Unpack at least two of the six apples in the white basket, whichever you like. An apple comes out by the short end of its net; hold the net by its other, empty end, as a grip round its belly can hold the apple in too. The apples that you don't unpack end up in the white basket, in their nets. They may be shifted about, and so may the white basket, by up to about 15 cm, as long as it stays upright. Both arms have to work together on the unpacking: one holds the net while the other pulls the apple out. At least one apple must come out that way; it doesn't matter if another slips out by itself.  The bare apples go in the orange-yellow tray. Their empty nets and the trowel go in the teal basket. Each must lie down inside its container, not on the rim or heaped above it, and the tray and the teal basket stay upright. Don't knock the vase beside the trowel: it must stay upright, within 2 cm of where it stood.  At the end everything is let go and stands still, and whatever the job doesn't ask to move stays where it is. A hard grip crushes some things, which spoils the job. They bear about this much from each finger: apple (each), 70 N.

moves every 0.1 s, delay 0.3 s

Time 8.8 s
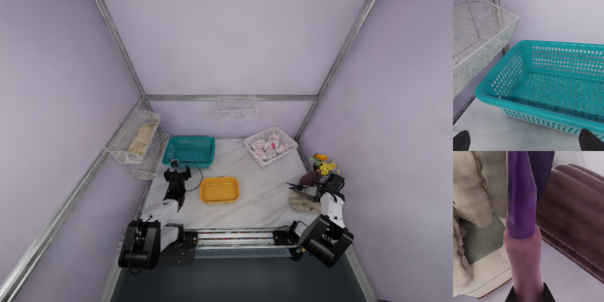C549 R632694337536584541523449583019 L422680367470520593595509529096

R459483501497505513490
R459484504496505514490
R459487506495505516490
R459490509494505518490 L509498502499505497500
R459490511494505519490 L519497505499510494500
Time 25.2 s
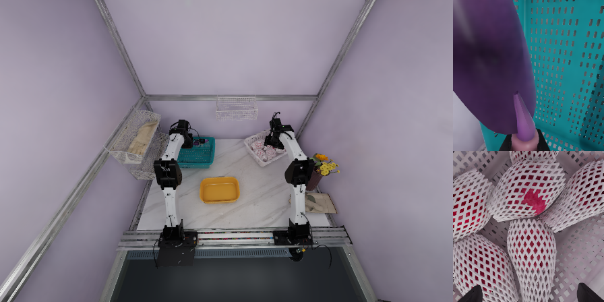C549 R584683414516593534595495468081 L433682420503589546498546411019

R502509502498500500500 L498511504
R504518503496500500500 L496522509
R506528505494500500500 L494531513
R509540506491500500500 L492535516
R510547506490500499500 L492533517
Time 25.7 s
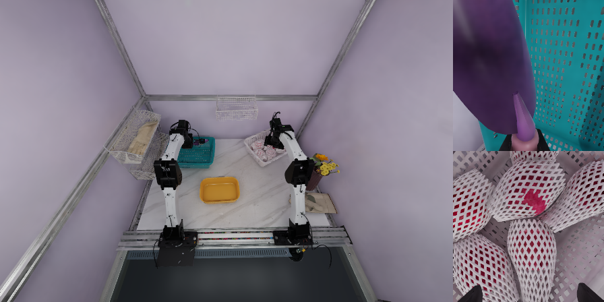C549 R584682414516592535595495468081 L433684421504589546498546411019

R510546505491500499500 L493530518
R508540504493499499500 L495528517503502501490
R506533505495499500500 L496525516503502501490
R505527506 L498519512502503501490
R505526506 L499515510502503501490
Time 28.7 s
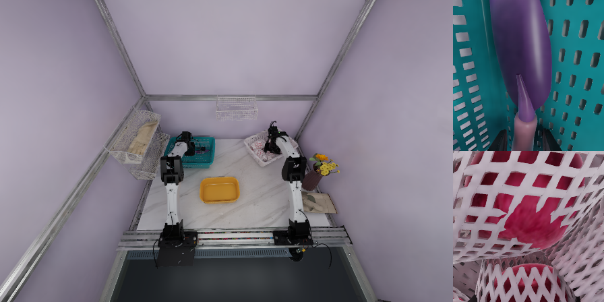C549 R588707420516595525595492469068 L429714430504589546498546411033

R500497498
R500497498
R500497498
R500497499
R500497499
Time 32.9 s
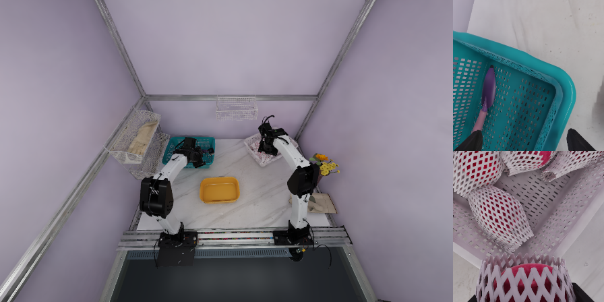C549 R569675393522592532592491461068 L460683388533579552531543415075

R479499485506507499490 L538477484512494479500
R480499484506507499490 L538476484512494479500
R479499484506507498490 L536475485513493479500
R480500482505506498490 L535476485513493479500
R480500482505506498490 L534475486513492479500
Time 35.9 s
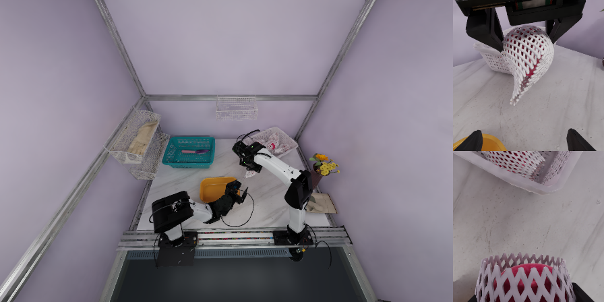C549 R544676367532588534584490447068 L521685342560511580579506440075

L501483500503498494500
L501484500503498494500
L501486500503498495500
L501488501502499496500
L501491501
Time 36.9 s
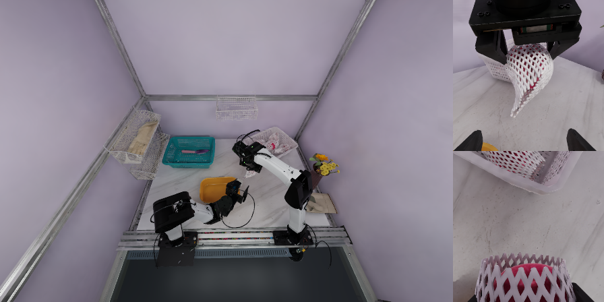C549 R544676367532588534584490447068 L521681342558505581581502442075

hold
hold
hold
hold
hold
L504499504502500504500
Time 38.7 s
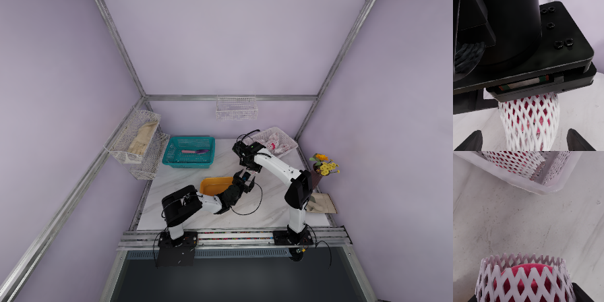C549 R544676368532588534584490447068 L531675355557502582580517443075

L501514502499501504500
L500511501499500504493
L499507501499500502493
L499503500500500501486
L499502500500500501486
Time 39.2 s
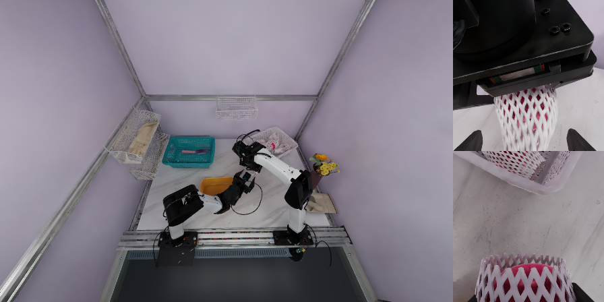C549 R544676368532588534584490447068 L531677355558504581579519442074

L499502500500500501486
L499502500500500500486
L499502500500500500486
L499502500500500500486
L499501500500500500486
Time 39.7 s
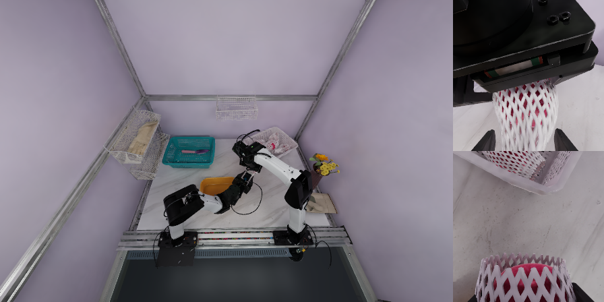C549 R544676368532588534584490447068 L531678355559505581579520442050

L500501499500500500486
L500500499500500499486
L500500499500500499486
L500499499500500499493
L500499499500500499493
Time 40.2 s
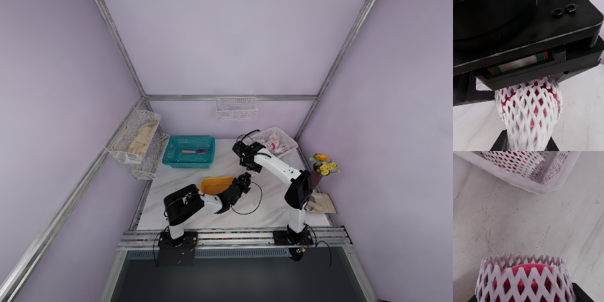C549 R544676367533588534584489447068 L531679355558505581579520442030

R506498512 L500499499500500499493
R513496522
R519493531
R527491538
R525492531503500498490 L502500498
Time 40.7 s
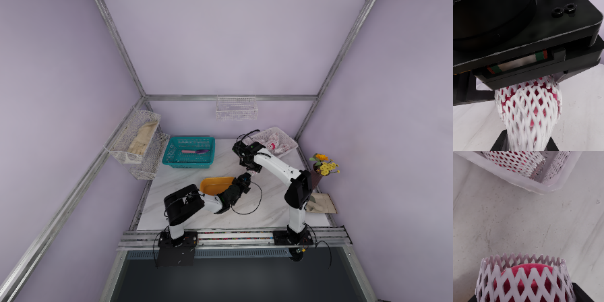C549 R544676368532589533584489447068 L530679356558505582579520443030

R526492530504500496490 L501502498
R527491531505500495490 L501503498
R528490534506501495490 L500504499
R526490530506502495490 L500504499
R525490526506502495490 L500505499498500503490
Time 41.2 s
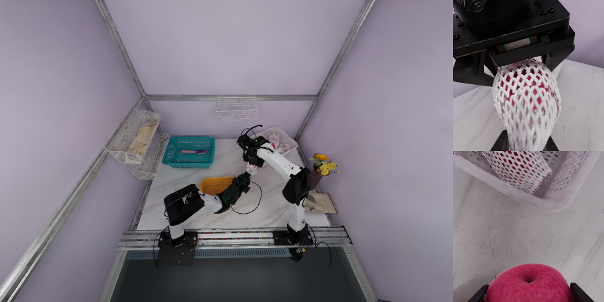C549 R547675375527591530586491449068 L530677356558503581580519443030

R518490520505501496490 L500505499498499503490
R513492515503500497490 L499505500
R511495512502499497490
R512498510501500497490 L499496502
R513499509500500496490 L499494502
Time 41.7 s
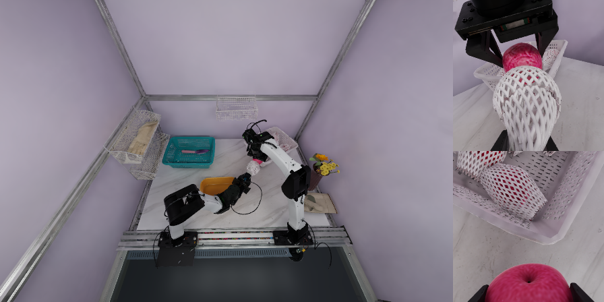C549 R554673384529590533584492447068 L531679355559505581579520442029

R512498511500500497490 L500493501
R511498508500500497490 L500493501
R510499504500500497490 L500493501
R509500501499500497490 L500494501
R507500501500500497490 L500494501
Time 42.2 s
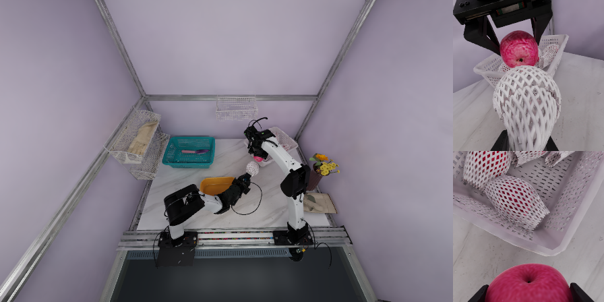C549 R555672388529589535585493447068 L530680355558507581579521442029

R507500500 L500494501
R507500501 L501494500
R507500501 L501494500
R506500500 L501494500
R504501500 L500495501
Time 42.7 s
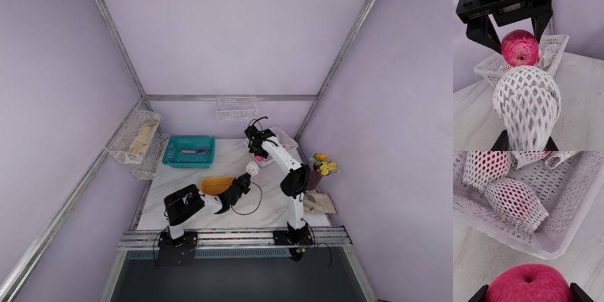C549 R556672389530589535585492448068 L530680355558507581579521442029

R501501499 L501497500
L501498500
hold
hold
hold
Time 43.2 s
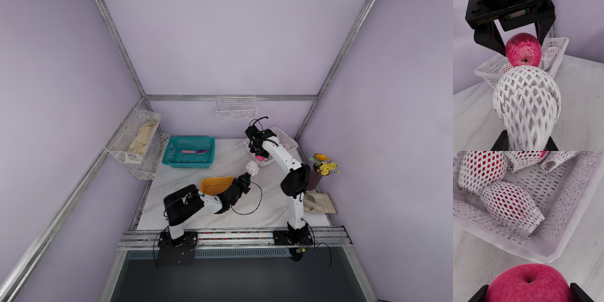C549 R558672389532588535585490447068 L530679355558506581579520442029

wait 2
L490499507497497499490
L480497514494493499490
L470496521492488499490
L464500525489485500490
L463505526487485501490
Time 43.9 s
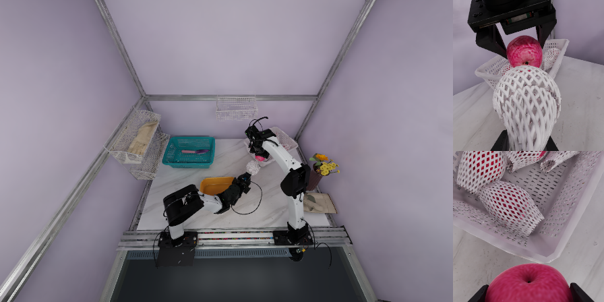C549 R558672389532588534584490447068 L530678356557505582580519443029

L462509525486485502490
L461510525486485502490
L461511524485484502490
L461511523485484502490
L461511523485484502490
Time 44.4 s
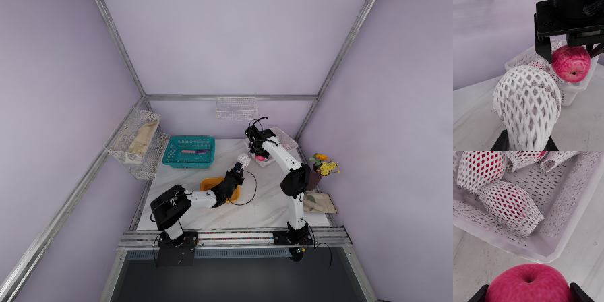C549 R558672389532588534584490447068 L517672365543511590589509456029

R492501494498495500490 L460511522485485502490
R484503488497490501490 L460511522484485503490
R476505482495484501490 L460511521484485503490
R467503477495479502490 L460510520484485502490
R461500476496476504490 L459511519484484502490
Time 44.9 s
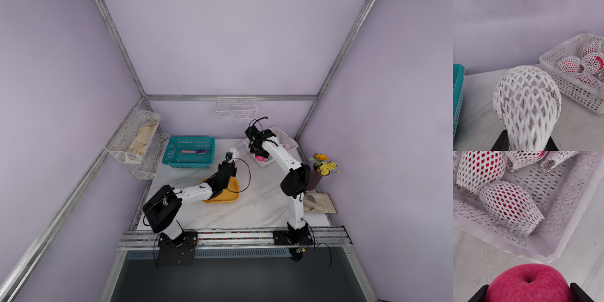C549 R558673389532589534585489448068 L503670375525522594596501474029

R461500475496476504490 L459512518484484502490
R461501476495476504490 L459513518484484502490
R461503477494476504490 L459516518483485503490
R461505476494475504490 L459521519482485503490
R462505474493475504490 L460523518481485504490
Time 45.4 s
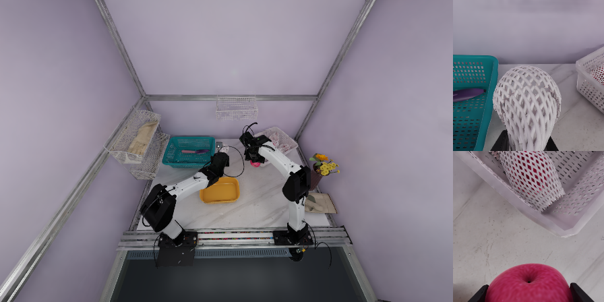C549 R547676380525591534594485471068 L489665385508534594600495493029

R462504473493475504490 L462523517480485503490
R461502474494475505490 L463522517480486502490
R462503473493476505490 L462522516480486502490
R462504472493475504490 L461523514480486502490
R462504472493475504490 L462524513479486502490
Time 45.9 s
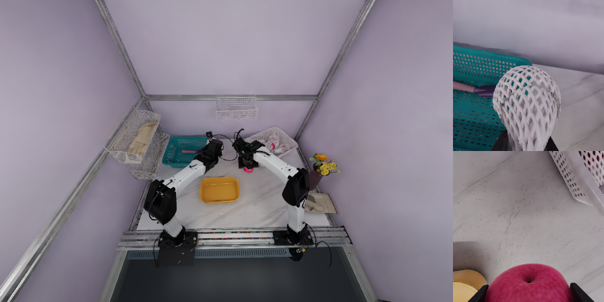C549 R534680372515594532599485500068 L475662395491546589599492514029

R462505472492475504490 L462524513479486501490
R462507471492475504490 L462527512479486501490
R462508471491475504490 L462531511479486501490
R461510471491475503490 L467544506480488502490
R460512472490475503490 L473554503481490502490
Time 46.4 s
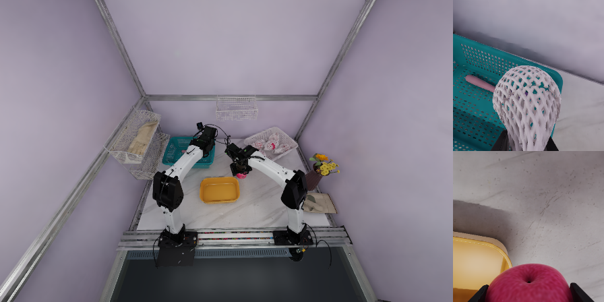C549 R521682364504596528595488529068 L461659405477557579594492534029

R460517473491476502490 L482564497483494502490
R462521474491478502490 L489564497487496501490
R469529477492482502490 L494563496490498501490
R474535482493487502490 L496563497493499501490
R481541486494492502490 L497557499495499501490
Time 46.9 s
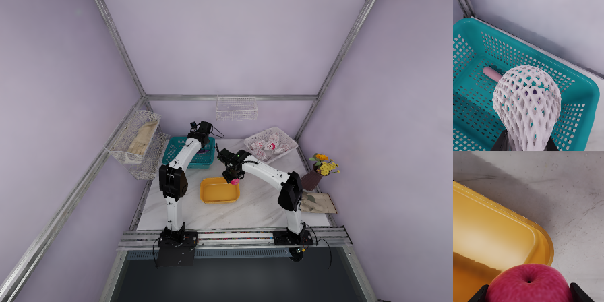C549 R508685355496598521583492555068 L451669409467567566588497547029

R485543489495495501490 L497551500496499501490
R487537491496496502490 L497539502
R486530493497497503490 L497537501497499501490
R487525494497497503490 L496537499496499502490
R488523494497497503490 L495538497495499502490
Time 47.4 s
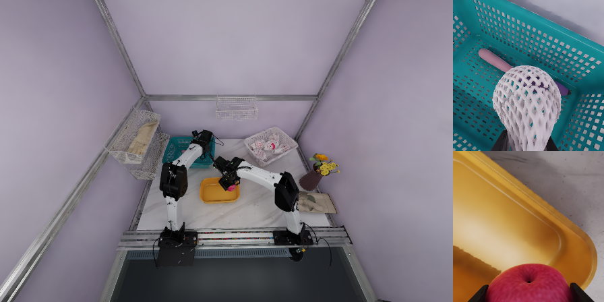C549 R503697350495599516577494564068 L451684408467570563588499548029

R489522493496497502490 L495536496494499502490
R491521493495497501490 L495531496494499502490
R491520493495497501490 L495528495494499502490
R492520492495497501490 L495527494493499502490
R494521491495498500490 L494527493493499503490
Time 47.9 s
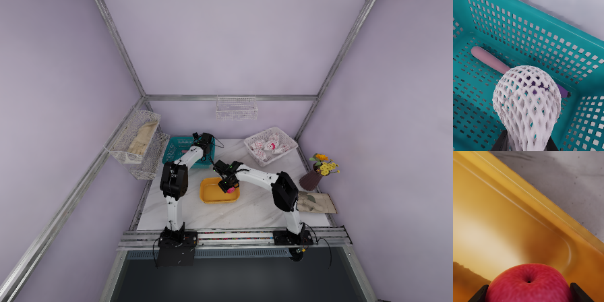C549 R502703350493598517576494564068 L451689409467569565588497548029

R494520491495498500490 L494527493492499503490
R494517491495498500490 L494527493492499503490
R494514491495498501490 L494524493493499503490
R494512491495498501490 L495516494495499502490
R494511491495497501490 L496506496497499501490
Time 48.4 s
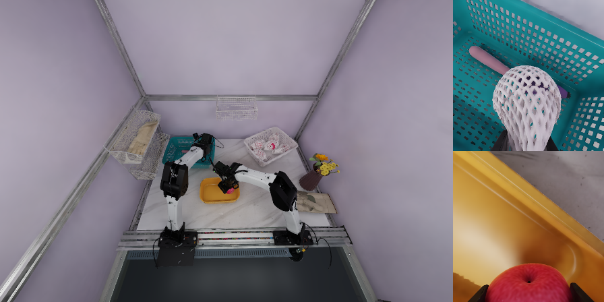C549 R501706351493598517576494564068 L451691409467569565588497548029

R494510491495498500490 L498500498
R495509492496498500490 L499498499
R497507494497498500517 L500498500500500500540
R498501497499499501517 L500497501501500500540
R499499500500499500512 L500497502501500500531
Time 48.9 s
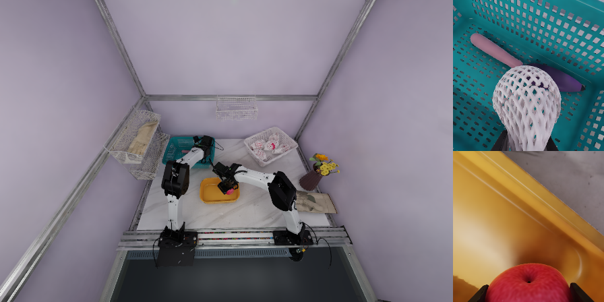C549 R501708350493599515576496565068 L450696407466572560588501548029

L500497502501500500508
L500497502
L500497502
L500497501
L500497502
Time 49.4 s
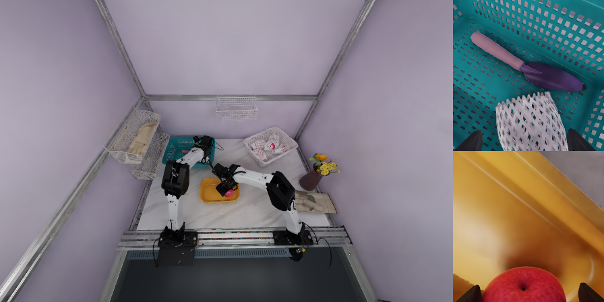C549 R500710349492599514575497566083 L450697407466572560587501548075

L500497502
L500497501
L500498501
hold
hold
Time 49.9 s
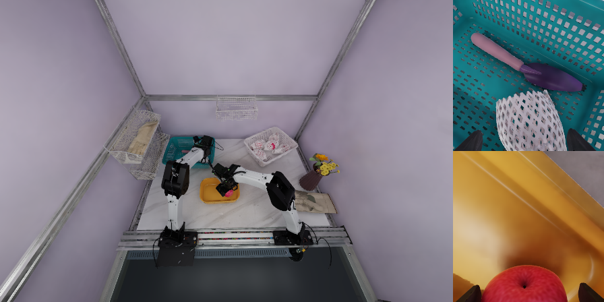C549 R500710349492599513575497566083 L450696407466572560587501548075

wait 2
R501486501
R502471501
R502469501
R507464503500501501500
R513461504499502500500
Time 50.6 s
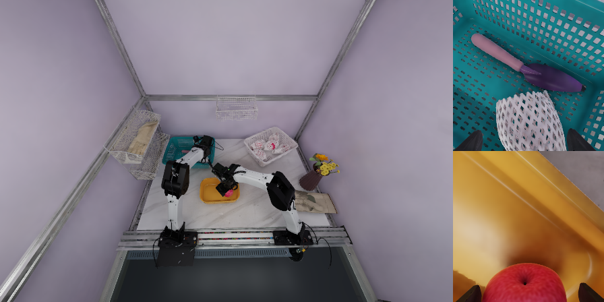C549 R499708349492599513575497567083 L450696407465572560587501549075

R515453507
R512460506
R522467513501505501500
R532474518501508501500
R527477516501507502500
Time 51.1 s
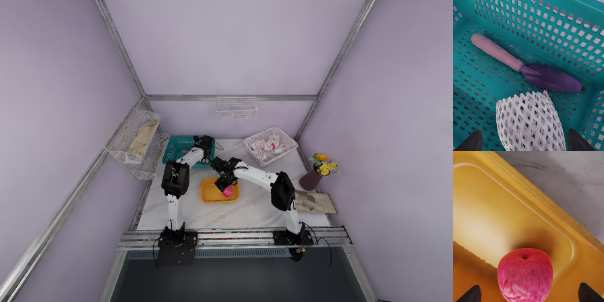C549 R498695351491599514574497567083 L450696407465572560587501549075

R526477520503507504500 L503485496
R525480520504507505500 L505471491
R521484517503506504500 L505469490
R522487518503506504500 L508464483501501500500
R522489519503506504500 L513461476502503500500
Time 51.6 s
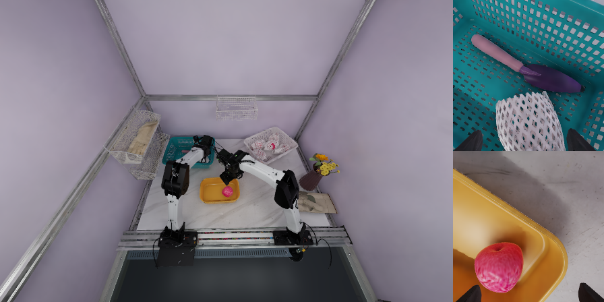C549 R507689357493599515579497561083 L450695408465572561587501549075

R522489519504506505500 L517460474502505500500
R525487524504507505500 L522469469505509500500
R527486527505508506500 L524481465506512500500
R529485531506509506505 L527494463507515501500
R531485531506509507505 L531494468510517501500
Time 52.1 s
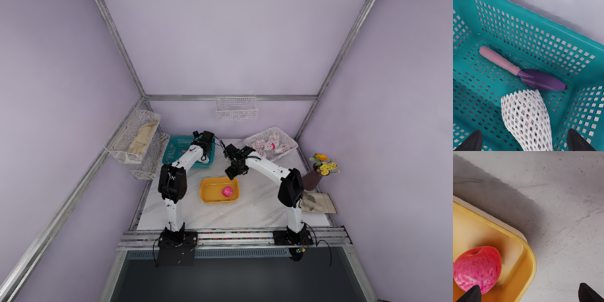C549 R515688363492598517584497554083 L453680404468569565589498546075

R531485530506509507500 L534493472513518500500
R530486530506509506500 L535490474515519499500
R530487530506508506500 L535489475516519498500
R529487530506508506500 L535488475516520498500
R529487531506507506500 L536489475515520498500
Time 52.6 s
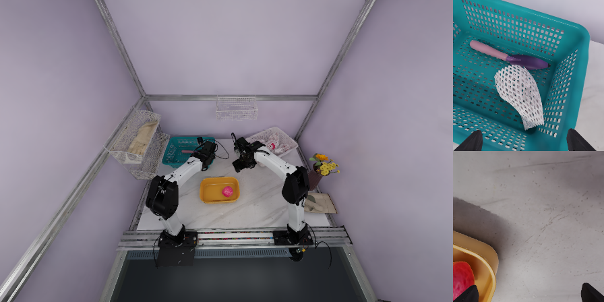C549 R527686375490597521590499544088 L462678389479562576595496530075

R529487532506507506500 L537490474515520498500
R528487534506506506500 L538492473514519498500
R527489535506506505500 L537495472514519498500
R527495535505505504500 L536496472513518498500
R527501534503505503500 L535497471513518498500
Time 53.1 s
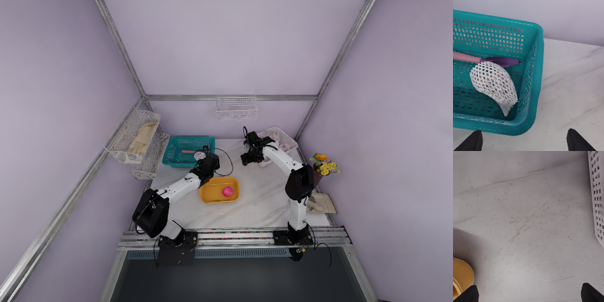C549 R539684385489596525594502534088 L473677378497548588599493507075

R528503534502504503500 L535496471513517497506
R529501534503504504500 L534496470513517497506
R529500531502504503500 L533497470513516497505
R530500529502504503500 L532496469514516498500
R529501530502504503500 L532496469514515498500
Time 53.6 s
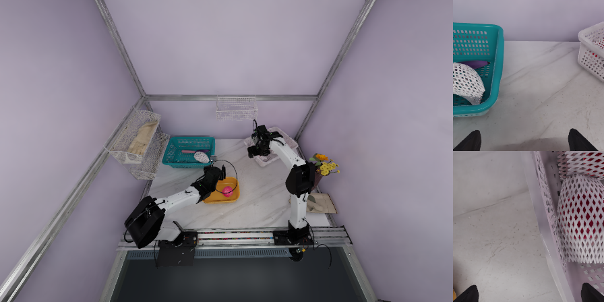C549 R551682398488594531596504526088 L485678367517536592599492485079

R530503528501504503500 L531495469514515497500
R531503528501504503500 L530494469514515497500
R530503526500504503500 L529497469513515498500
R521503516500502502500 L520499478510511499500
R511503507 L518499480509510499506
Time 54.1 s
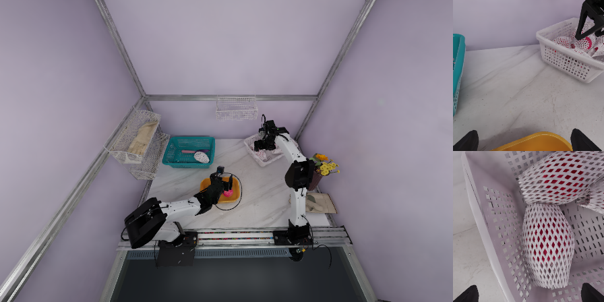C549 R562682410488593535598506520088 L498679355535523591593495465082

R504503499 L517499481508509498506
R502502500 L518502478508510499500
R502501501 L514503482506508500500
R502501502 L510502485506507500500
R502501502 L509500486505506499500
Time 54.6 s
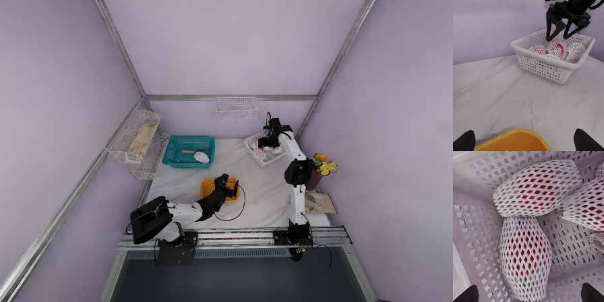C549 R569683415488593535598506517088 L506679348547513587588498453088

R501501502 L509503485504507500500
R500501502 L509504486503507501500
R501501502 L508505487503506501500
R501501502 L508506486503506501500
R501501502 L508507486503507502500
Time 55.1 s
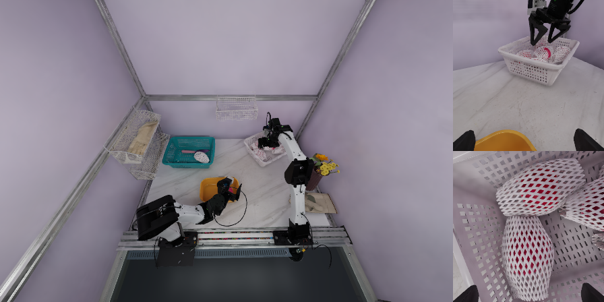C549 R568683415486593535598507518088 L510679344552507585585499448088

R501500502 L505506488503506502500
L504505491502505501500
L503505492501504501500
L503506492500504502500
L503506492500504502500
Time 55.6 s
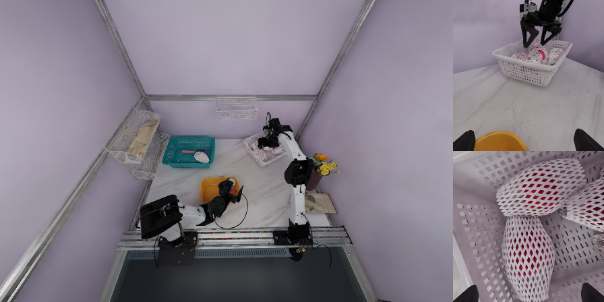C549 R568683415486593535598508518088 L512679342555504584584501445088

L502506492500504502500
L502505493500504502500
L501503496
L502501497
L501500498
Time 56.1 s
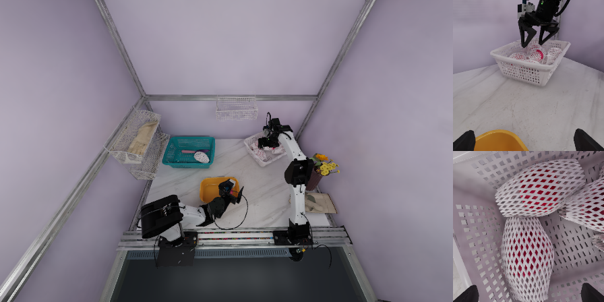C549 R568683415486593535598508518088 L512680341556504583583502444088

hold
hold
hold
hold
R499512500497501500500
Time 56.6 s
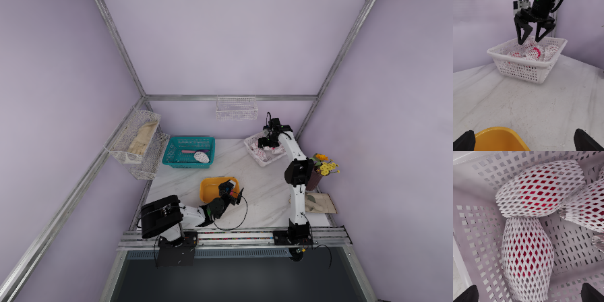C549 R568683415486593535598508518088 L512681340558505582581503442088

R498523501494501499500
R497534502492501499500
R496540501490500499500
R495538499491500499500
R494531500493500499500
R495522499495501499500
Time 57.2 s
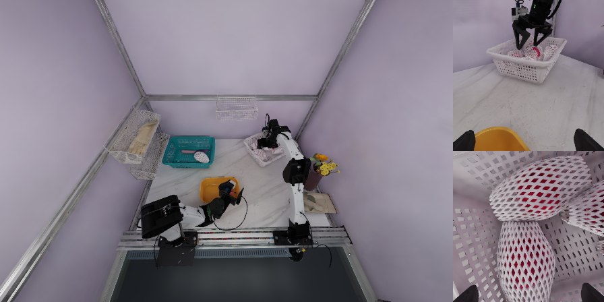C549 R568690417487594532598508518088 L513681340558505581581503442088

R495516500497501499500
R496513500
R495512500
R495510500
R495511499
